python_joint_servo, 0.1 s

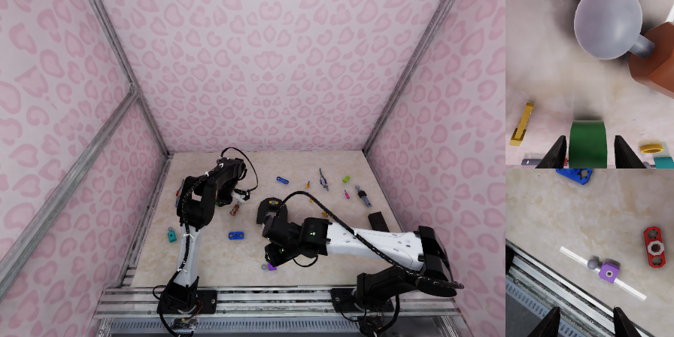R joints 70 83 65 -51 0 44, 113 4 138, 12 34 -93, 45 -86 -25, 46. L joints -20 130 103 -70 -20 67, 401 223 30, -2 38 -93, -100 -3 0, 43. Camera -133 67 872, 66 0 -75, -1 -100 -1
right.servo_j([1.222, 1.454, 1.140, -0.887, -0.001, 0.768])
right.gripper.move(0.046)
left.servo_j([-0.343, 2.276, 1.797, -1.229, -0.356, 1.175])
left.gripper.move(0.043)

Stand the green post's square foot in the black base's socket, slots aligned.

right.gripper.move(0.045)
left.servo_j([-0.329, 2.278, 1.768, -1.196, -0.356, 1.198])
left.gripper.move(0.044)
